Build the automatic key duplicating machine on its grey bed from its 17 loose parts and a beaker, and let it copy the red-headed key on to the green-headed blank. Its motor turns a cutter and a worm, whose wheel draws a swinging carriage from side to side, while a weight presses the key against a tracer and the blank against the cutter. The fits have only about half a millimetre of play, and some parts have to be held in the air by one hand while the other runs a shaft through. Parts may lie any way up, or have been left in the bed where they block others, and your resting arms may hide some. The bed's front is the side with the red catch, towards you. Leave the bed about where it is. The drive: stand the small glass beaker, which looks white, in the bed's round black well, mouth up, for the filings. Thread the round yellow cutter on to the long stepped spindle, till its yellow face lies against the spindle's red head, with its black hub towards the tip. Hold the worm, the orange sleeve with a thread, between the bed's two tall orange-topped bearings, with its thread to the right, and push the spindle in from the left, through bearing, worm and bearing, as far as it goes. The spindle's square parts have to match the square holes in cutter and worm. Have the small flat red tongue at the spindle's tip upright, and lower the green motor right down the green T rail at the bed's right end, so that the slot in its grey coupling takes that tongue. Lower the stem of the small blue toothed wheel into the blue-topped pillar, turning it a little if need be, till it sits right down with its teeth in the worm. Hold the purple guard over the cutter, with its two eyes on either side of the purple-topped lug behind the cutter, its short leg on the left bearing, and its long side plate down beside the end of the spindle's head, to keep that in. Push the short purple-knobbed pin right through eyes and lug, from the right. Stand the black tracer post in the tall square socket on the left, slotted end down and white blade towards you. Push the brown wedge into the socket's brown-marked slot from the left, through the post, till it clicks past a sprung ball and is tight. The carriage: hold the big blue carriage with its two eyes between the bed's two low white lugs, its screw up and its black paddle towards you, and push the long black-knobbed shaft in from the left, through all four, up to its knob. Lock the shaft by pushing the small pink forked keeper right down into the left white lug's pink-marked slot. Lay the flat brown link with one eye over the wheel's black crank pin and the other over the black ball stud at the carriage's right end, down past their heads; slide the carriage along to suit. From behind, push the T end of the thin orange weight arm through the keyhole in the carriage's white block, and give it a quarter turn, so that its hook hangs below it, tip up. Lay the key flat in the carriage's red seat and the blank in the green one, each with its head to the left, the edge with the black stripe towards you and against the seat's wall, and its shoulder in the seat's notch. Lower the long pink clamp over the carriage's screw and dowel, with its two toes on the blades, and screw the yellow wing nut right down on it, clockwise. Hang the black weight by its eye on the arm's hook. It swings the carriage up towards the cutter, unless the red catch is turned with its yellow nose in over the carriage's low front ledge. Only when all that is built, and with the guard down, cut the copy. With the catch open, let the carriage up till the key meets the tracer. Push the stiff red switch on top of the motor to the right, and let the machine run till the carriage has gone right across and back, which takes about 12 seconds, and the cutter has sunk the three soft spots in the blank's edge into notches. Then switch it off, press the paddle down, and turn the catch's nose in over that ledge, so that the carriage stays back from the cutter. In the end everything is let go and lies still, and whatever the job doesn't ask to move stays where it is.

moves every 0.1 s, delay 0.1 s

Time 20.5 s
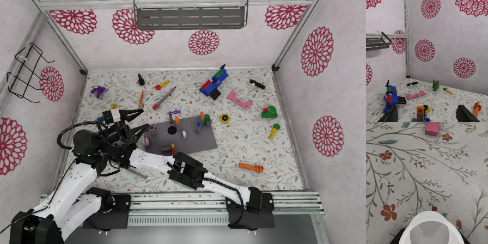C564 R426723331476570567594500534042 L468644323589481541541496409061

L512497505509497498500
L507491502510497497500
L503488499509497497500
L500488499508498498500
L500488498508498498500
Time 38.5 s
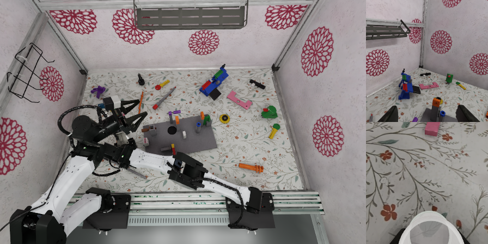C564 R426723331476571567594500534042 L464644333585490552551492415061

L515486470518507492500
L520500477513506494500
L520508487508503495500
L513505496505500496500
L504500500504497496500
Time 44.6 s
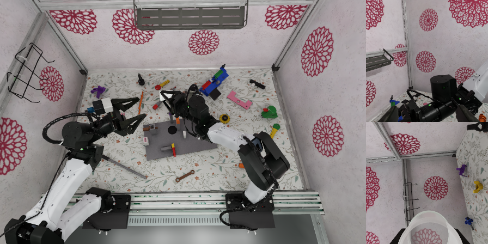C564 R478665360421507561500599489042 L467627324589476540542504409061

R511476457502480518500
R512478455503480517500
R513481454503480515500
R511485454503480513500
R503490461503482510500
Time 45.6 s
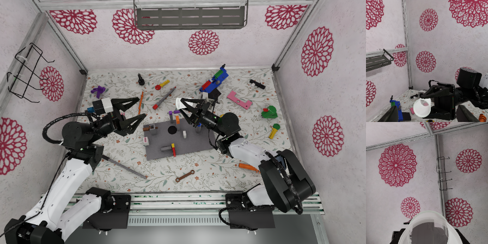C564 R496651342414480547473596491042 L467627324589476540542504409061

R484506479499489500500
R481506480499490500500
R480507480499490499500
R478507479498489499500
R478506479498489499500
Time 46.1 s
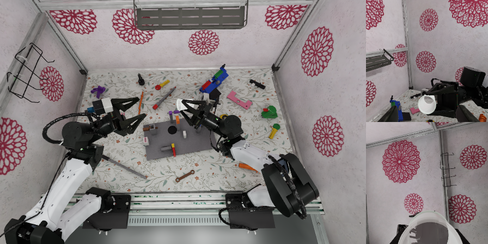C564 R496649339414477545471595492042 L467627324589476540542504409061

R480509482498490499500
R482511485497491498500
R483512487497492498500
R483513487497492498500
R483513488497492498500
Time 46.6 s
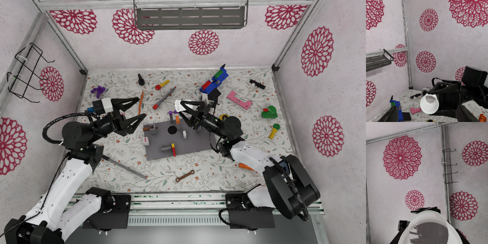C564 R495648338413476543470595493042 L467627324589476540542504409061

R484514488497492498500
R487513491497493498500
R491513495497495498500
R494511497498497498500
R497506498
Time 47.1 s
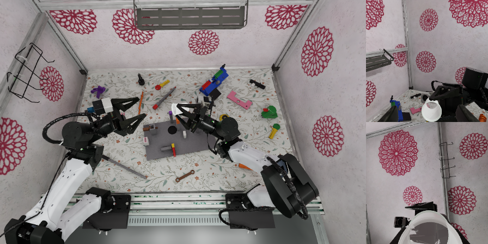C564 R492650335411478539472595489042 L467627324589476540542504409061

R498501498
hold
hold
hold
L503506502504499499500
L506513503508499498500
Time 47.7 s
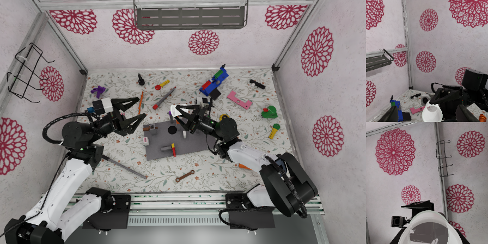C564 R491651334410479538473595488042 L467627324588476540542504409061

L511529505506499498500
L515544507502499499500
L516547505500499499500
L516541503500499500500
L515535502500499500500
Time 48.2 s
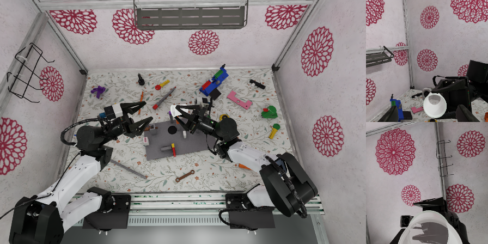C564 R491651334410479538473595488042 L471638327588474541543505410061

L514529500500499501500
L512526500499499501500
L510523499
L511520499498500501500
L511517498
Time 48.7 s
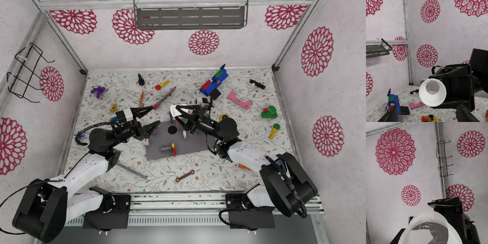C564 R491651334410479538473595488042 L475647328587474542544503410061

L511515497498501502500
L511515498498502502500
L511515498498502503500
L511515499498502503500
L510512498498502502500
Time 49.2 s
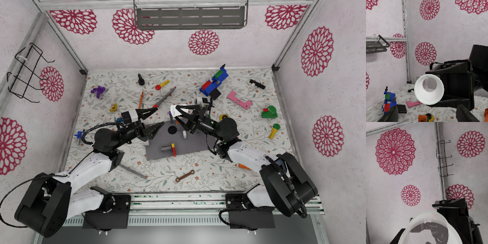C564 R491651334410479538473596489042 L479649328588476541543502410061

L508511499
L506509499
L505507498
L504506498
L504506498
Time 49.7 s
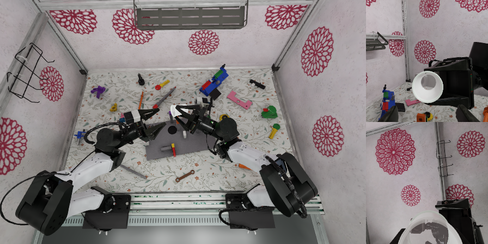C564 R491651334410479538473596489042 L480651328588477541543501409061

L504506498
L504505498
L502504498
L501502498
L500502498
L500502498
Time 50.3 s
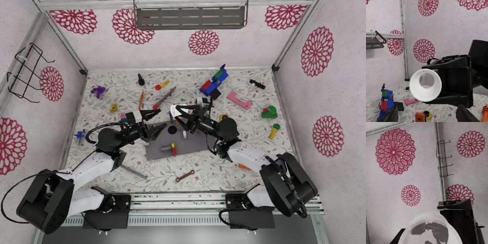C564 R491651334410479538473596489042 L481652328589477541542501409061

L500502499
L500502499
L500502499
L500502499
L500502499
L500502499
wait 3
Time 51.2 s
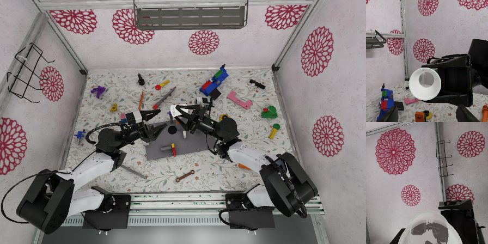C564 R491651334410479538473596489042 L481652328589478541542501409061

hold
L507498505
L513497509498500500500
L513496510
L512491512
L510490513
L508493511
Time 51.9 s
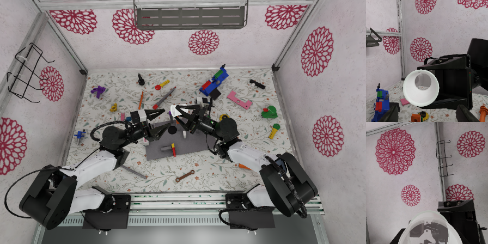C564 R491651334410479538473596489042 L485652329590478539539500408061

L508494511
L507495510
L508494510
L508493510
L508493510
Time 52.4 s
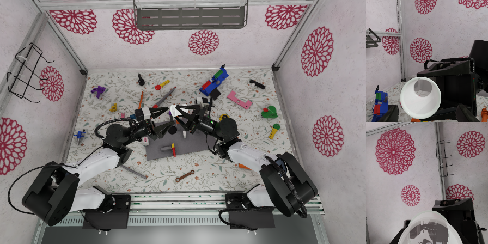C564 R491651334410479538473596489042 L488651330590479539539499408061

L509492509501499500500
L506494509
L503495508
L502495506
L501495505
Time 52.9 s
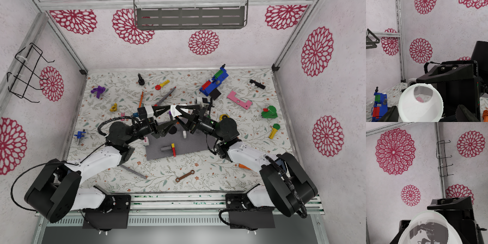C564 R491651334410479538473596489042 L490651331590479538539500408061

L501494505
L501495505
L501495505
L500498504
L500500503
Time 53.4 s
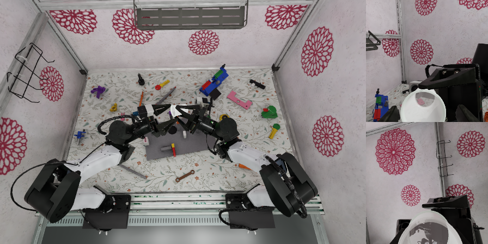C564 R491651334410479538473596489042 L490649332590478539540501408061

hold
hold
hold
hold
L500499500500500499495
L500500500500500499495
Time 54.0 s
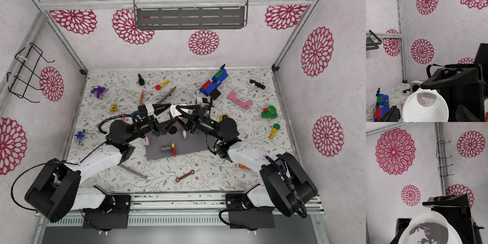C564 R491651334410479538473596489042 L491650333589479539540500408060

L500499500500500499493
L500498499500500499493
L499497498501500499493
L499497498501500499493
L500497498501500499493
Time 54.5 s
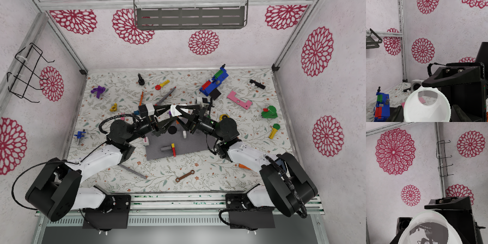C564 R491651334410479538473596489042 L491650333589479540541500409048

L500498498500500499493
L500499498500500500493
L500499498500500500493
L500499498500500500495
L500499498500500500495
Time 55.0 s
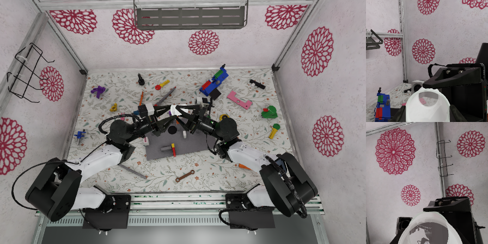C564 R491651334410479538473596489042 L490650333589478540541500409042

L500499498500500500506
L500499498
L500499498
hold
hold
R501502501
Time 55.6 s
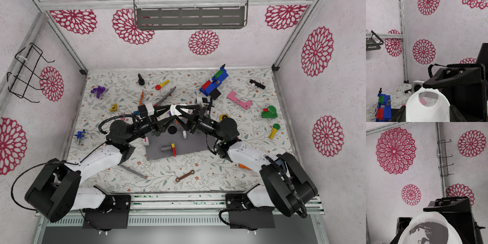C564 R491650334410478538472596489042 L490649333589478541542500409042

R501502501
R500502501
R501502501
R500502501
R501502501
R501502501
R501502501
R500501501500500500490 L500500500500501500490
R500500500
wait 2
R500499500500500500517
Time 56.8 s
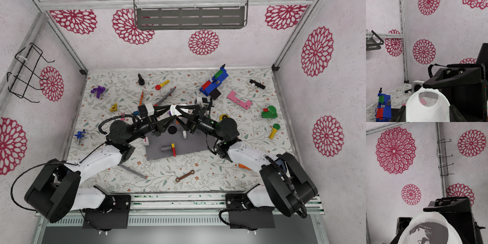C564 R491650334410478537473595489042 L490649333589478541542500409042

R500500500500500500517
R500500500500500500512
hold
L499500502
L499500502
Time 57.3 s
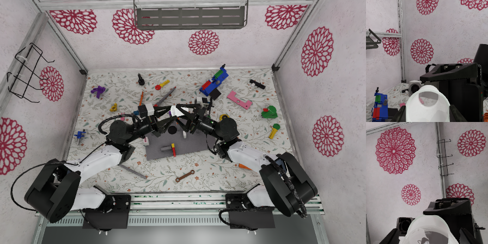C564 R491651334410479537473596489057 L491650332589478539540499408042

hold
hold
hold
hold
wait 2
L500501502
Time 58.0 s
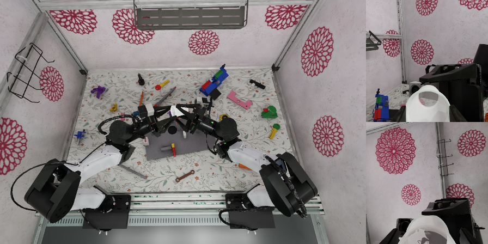C564 R491651334410479537473596489057 L491649332589478539540500408042

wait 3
R508500495501499500500
R516502490501498500500
R526505484
R534505479501497501500
R535509483501499498500
R533515489501501495500
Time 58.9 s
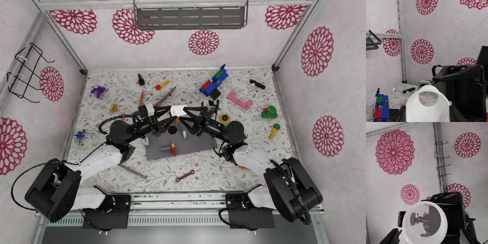C564 R499653332410480538474596489057 L491650332589478539540500408042

R529517505503506490500
R525520519503510485500
R516518517502508487500
R515515521503509485500
R517510526505511483500
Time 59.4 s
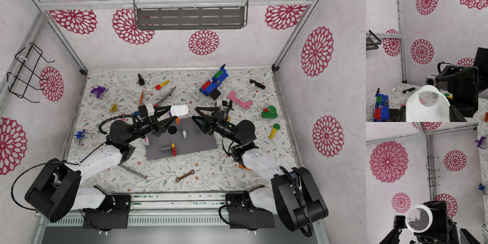C564 R510659336412489547484599493057 L491650332589478539540500408042

R522508531507512480500
R525509532507513477500
R527513529505512475500 L502501506497498503490
R528515526503512474500 L503504512493497507490
R530515521502510473500 L504507518490495510490
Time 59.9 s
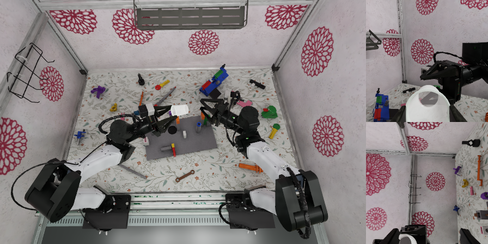C564 R518661349419505559508600502057 L491649333590479539540500408042

R531515517502509473500 L503510520488494512490
R532515512501507472500 L502507522488492516490
R532515508500505472500 L500503524488491518490
R533513503499503471500 L497505522488491521490
R533512499498501471500 L493513518487492523490
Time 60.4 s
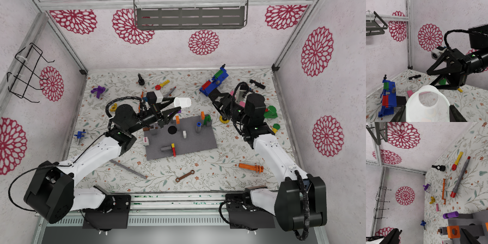C564 R529665357432527568540592503057 L494648342588497547546496412042

R533512493497499471500 L488527512485492525490
R533512488496498471500 L485535508485493526490
R533512482494496472500 L481540503485494527490
R532510477493494472500 L480541500485495527490
R532507472492492473500 L478544496485496527490
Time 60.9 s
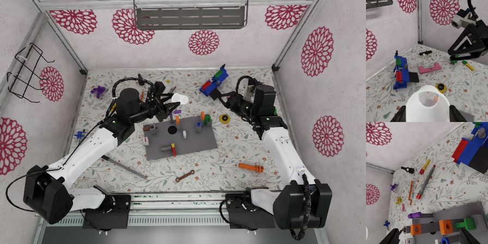C564 R542667357445550567569573502057 L492652347581526552554498416042

R530506467492491473500 L477547494484498527490
R529506461490489474500 L475552490484499527490
R527505456489487475500 L473552488484500527490
R526503452487486477500 L472552484484501527490
R524501448486484479500 L472551483485502526490
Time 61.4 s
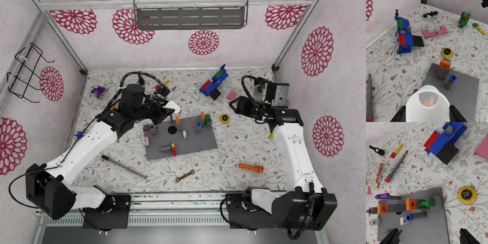C564 R554666349458570558588547507057 L486666346569556546556501417042

R521500444485483481500 L473552483486503525490
R518498442485483482500 L473554483486503524490
R511501452487487488500 L479541487490503518490
R507500458489489491500 L485540491492502514490
R506498463490491493500 L491541495494502511490
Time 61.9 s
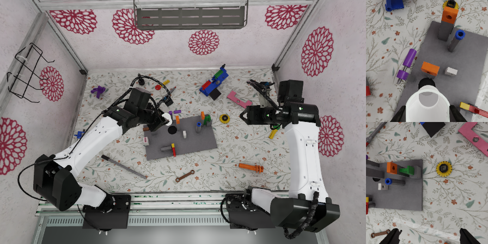C564 R562664335467584544594527519057 L479682342553577535552503415042

R506495469492493495500 L493543495494502510490
R505494474493495497500 L497547495494502508490
R503497478494497498500 L499543496494501506490
R501499481494497499500 L501537498496501504490
R500499483495498500500 L502531497496501504490
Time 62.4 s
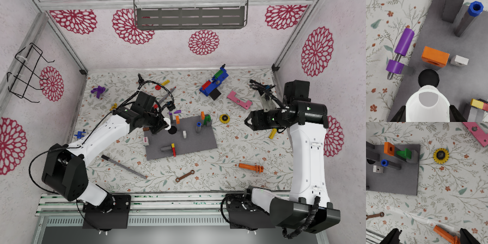C564 R564661329470588538594521526057 L478695343547583530551503414042

R500499485495499500500 L502526495497501503490
R500499487496500501500 L502523495496501503490
R499500488496501501500 L501521494496500503490
R499500489496501502500 L500521494496500503490
R498500489496501502500 L501518493496500503490
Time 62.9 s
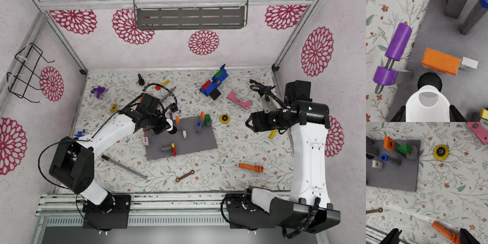C564 R565661328470588536594520527057 L480702345546584529550503414042

R498500489496501502500 L500518493496500503490
R498500491497501502500 L500518493495500503490
R498499494 L499516493495500503490
R499499497 L499512493496500502490
L499508493497500502490
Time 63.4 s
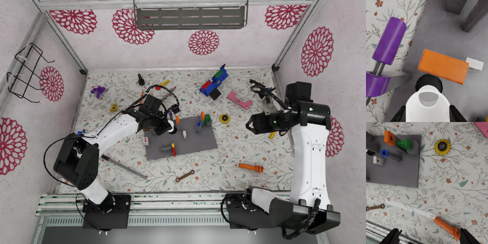C564 R565661325470589533594522526057 L481705345544585527550502413042

L499506493497500502490
L498506493497500502490
R498500501 L498506493497500502490
L498506493497500502490
L497506494497500502490
L497506495497500501490
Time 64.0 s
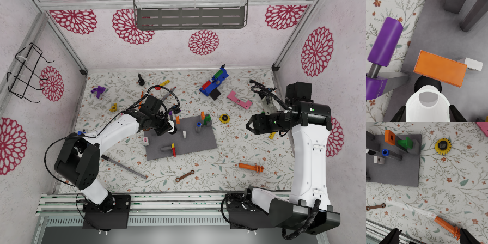C564 R565661325470589533594522526057 L482706345544585527549502413042

L497505496
L497504497
L498503497
L498502498
L499502498
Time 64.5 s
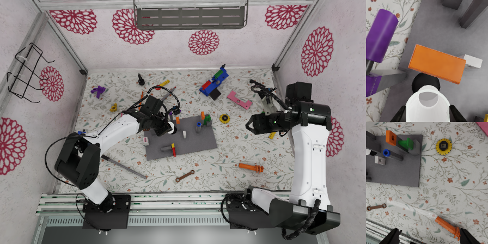C564 R564661325469589533594523526057 L481707344543586525549501413042

hold
hold
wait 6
L504502504502500500490
L506504508
L507506511503501500490
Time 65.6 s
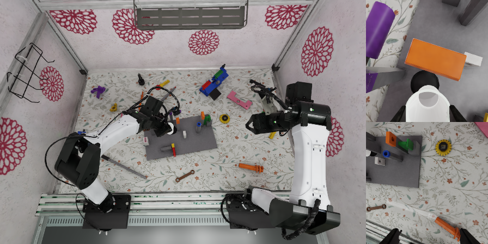C564 R564661325469589534594522526057 L481708343543587525549500413042

L507507510503501501490
L508504510504501500490
L508501510504501500490
L506504508503501500490
L504506506
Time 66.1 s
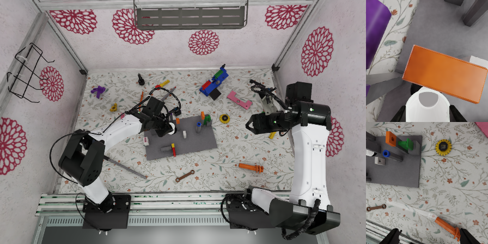C564 R564661325469589534594523526057 L482711345543587525549500413042

L502508504
L501507503
L501504502
L501503501
L501503501
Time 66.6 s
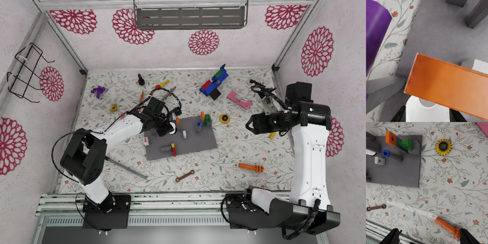C564 R564661325469589534594523526057 L483712346544586526549501413042

L501503501
L501503501
L500503501
L500503501
L499503501
L499503500
L498503500
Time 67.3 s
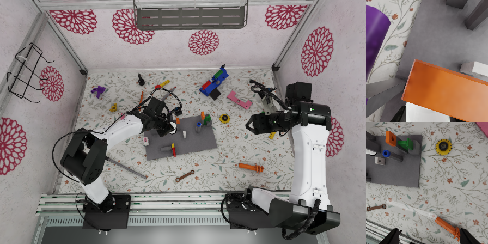C564 R564661325469589534594523526057 L484712346544586526549502413042

L498503500
L498503500
L498503500
R502504509496506500500 L499501500
R503509517492513500500 L501499500500500500490
R504517530488518500500
R504521539486520498500
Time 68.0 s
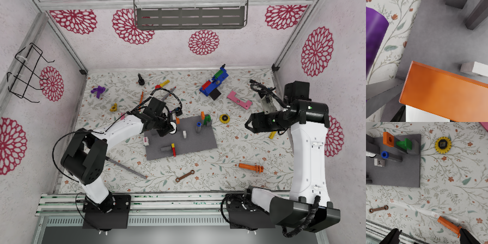C564 R564663326470590530595525519057 L484712346544586527548502412042

R505515534491517497500
R504515534492517496494 L500499500500500500518
R503516534492518495494 L500499500500500500518
R502515533493516495500 L500498500500500500513
R500522534492516494500 L501494500
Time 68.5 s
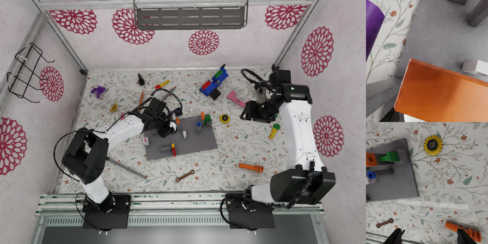C564 R563672338476595521597526496052 L483713346543587526548502413058

R500525533492517494500 L502493500
R499523533493516493500 L502493500
R498527534493517493495 L502493500
R497529532494517492495 L501493500
R496531532494517492500 L501493501
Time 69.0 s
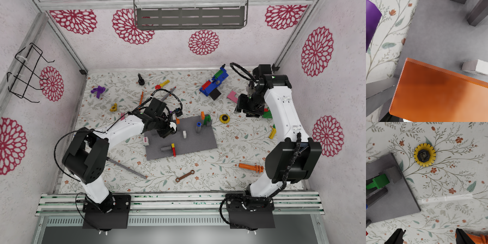C564 R561683349483598512595519477048 L483713346543587526548502412058

R495534531495516492500 L501493501
R494535530496516491500 L502493501
R494537528496515491500 L502493502
R496526522498512492500 L502495502
R497527520498510493500 L502497501
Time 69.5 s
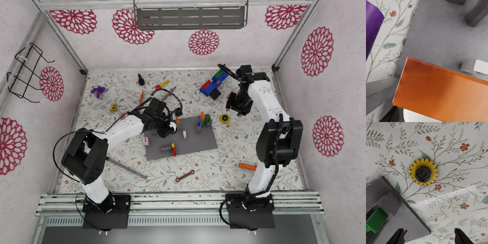C564 R556697358491599505591510460047 L483713346543586526548502412058

R496530518499509493500 L501498501
R495531517498507493500 L501498501
R496533511497505494500 L501498501
R498531506497503494500 L501498501
R502519504498502495500 L495492496499500500500
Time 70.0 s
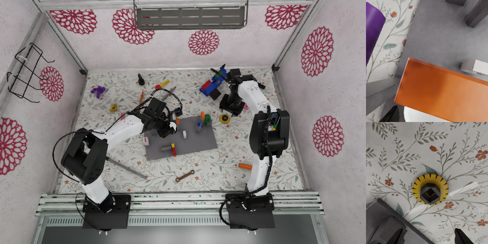C564 R552708362495600503587506452047 L483712346543586526548503412058

R503514501498501495500 L488486491497500500500
R504511499497501495500 L479476489496499501500
R504510498497501495500 L474471488495497501500
R504510497497500495500 L465473493494493501500
R504510498497500496500 L461477495492491501500
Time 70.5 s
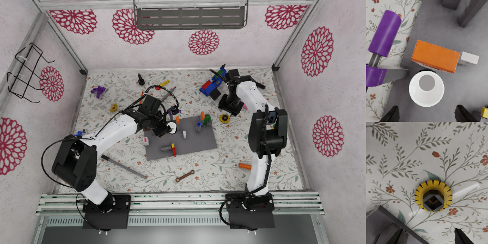C564 R552710364496600504587505450047 L479703343543586527550502413058

R503508498497500497500 L462483496491490501500
R502505498498500498500 L462485495491490501500
L462484493491489500500
R501498499 L461482493491488499500
R500497499 L461480492492487499500
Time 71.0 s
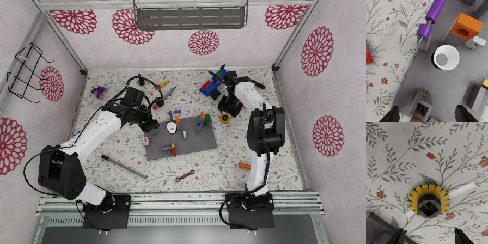C564 R553713363499600501587501450047 L464692344540587528561498421058

R500497500 L461481490491486498500
R500498500 L462483488491486498500
R500498500 L462484485490486498500
R500497501 L462484483490486498500
R500498501 L463484482490486498500
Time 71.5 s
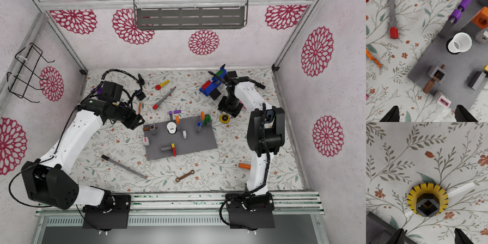C564 R553713363500600500587501450047 L449682343537588531574493433058

R500498501 L464483479490485497500
R500498501 L466484476490485497500
R500498501 L467485474489485496500
R500498501 L468485472490485496500
R500498501 L470485471490484495500
